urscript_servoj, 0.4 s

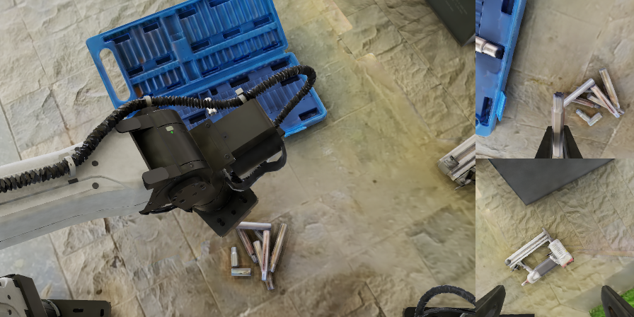R joints -41 90 111 -87 -18 -36, 277 -481 322, 49 -2 -87, -3 -100 1, 94. L joints -59 92 64 -52 -1 -14, 168 41 95, 11 -15 -98, -71 -71 3, 10. Camera -1 -2 716, 35 4 -94, 2 -100 -4
servoj([-0.7131, 1.5783, 1.9373, -1.5231, -0.3083, -0.6238]) # right
rq_move(0) # right
servoj([-1.0258, 1.5997, 1.1147, -0.8992, -0.0189, -0.2372]) # left
rq_move(228) # left

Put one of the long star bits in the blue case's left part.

servoj([-0.6617, 1.7304, 1.2755, -1.0942, -0.0211, -0.8366]) # left
rq_move(255) # left
